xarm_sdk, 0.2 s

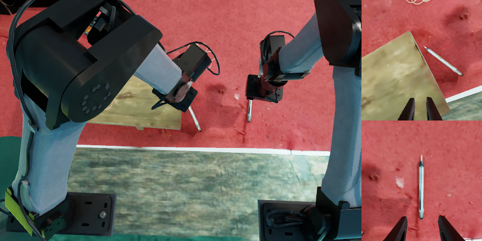R 363 -216 91, 15 -2 -99, -10 -99 0, 43. L 320 39 170, 30 1 -95, -48 -86 -16, 17. Camera 35 1 848, 29 3 -96, 4 -100 -2
right.set_servo_cartesian([362.8, -216.3, 91.3, 180.0, -8.9, -5.8])
right.set_gripper_position(398)
left.set_servo_cartesian([320.0, 39.3, 169.5, -170.4, -14.6, -31.2])
left.set_gripper_position(160)

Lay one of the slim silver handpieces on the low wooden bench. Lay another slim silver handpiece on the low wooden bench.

right.set_gripper_position(393)
left.set_servo_cartesian([315.6, 10.0, 175.3, -167.5, -24.2, -16.6])
left.set_gripper_position(250)
